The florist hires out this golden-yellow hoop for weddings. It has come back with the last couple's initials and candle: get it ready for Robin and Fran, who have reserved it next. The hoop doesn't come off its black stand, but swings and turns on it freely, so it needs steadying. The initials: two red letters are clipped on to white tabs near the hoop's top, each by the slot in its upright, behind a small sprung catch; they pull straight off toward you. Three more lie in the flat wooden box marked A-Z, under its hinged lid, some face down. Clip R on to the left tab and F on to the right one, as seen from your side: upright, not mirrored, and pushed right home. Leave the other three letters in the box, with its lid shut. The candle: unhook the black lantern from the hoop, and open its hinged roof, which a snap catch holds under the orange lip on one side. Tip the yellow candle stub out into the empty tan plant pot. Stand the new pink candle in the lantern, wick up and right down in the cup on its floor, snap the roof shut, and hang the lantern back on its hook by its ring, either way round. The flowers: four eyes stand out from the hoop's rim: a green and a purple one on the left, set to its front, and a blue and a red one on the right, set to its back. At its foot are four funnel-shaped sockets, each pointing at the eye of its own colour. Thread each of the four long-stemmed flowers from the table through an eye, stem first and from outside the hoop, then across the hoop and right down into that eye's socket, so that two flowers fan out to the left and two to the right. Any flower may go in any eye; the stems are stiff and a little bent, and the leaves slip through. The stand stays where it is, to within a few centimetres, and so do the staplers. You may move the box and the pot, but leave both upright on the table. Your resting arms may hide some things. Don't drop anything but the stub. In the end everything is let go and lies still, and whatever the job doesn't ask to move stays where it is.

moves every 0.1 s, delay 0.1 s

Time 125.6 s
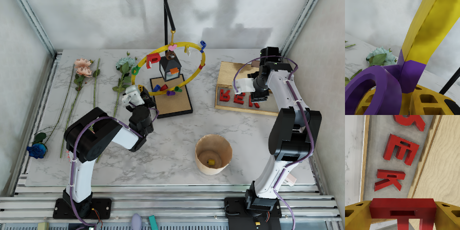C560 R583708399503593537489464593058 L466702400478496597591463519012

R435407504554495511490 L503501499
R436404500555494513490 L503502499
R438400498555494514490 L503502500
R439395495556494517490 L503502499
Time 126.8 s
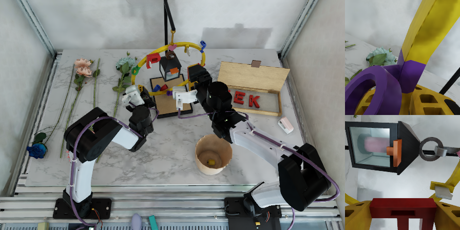C560 R514671392460512591491401509058 L466702400478496597591463519012

R505437507517503516490 L503502499
R509433500517503516490 L503502500
R510438498516503515490 L503501499
R510442498515503514490 L503502499
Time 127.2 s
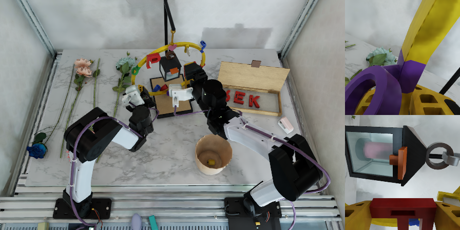C560 R512671395461510591492401508058 L466702400478496597591463519012

R510443498515503514490 L503502500
R509446497514502513490 L503501499
R509455496512502511490 L503502499
R507467496509501508490 L503502499
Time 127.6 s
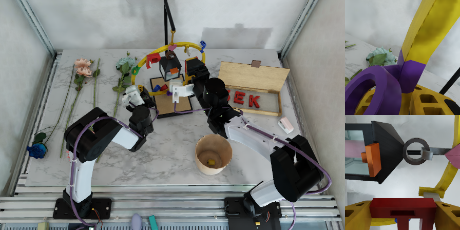C560 R513665396462503592498400503058 L466702400478496597591463519012

R504482498505500504490 L503501499
R501496500 L503502499
R499504501 L503502499
R498505500 L503502499
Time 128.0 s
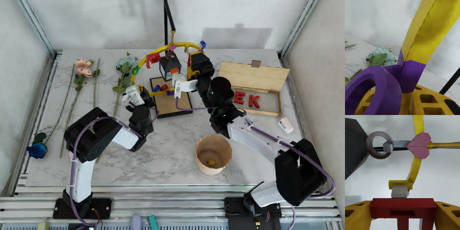C560 R515656395463492593506400494058 L466702400478496597591463519012

R498505500 L503502499
R498505500 L503502499
R498505500 L503502499
R498505500 L503502499
R498505500 L503502499
R498504500 L503501499
R499504500 L503502499
R499504500 L503502499
R499504500 L503502499
R499504500 L503502499
R499504500 L503502499
R499504500 L503502499
R497504501 L503502500
R495504502 L503501500
R492504503 L502501500
R491504504 L502502500
R491504505499499499490 L502501500
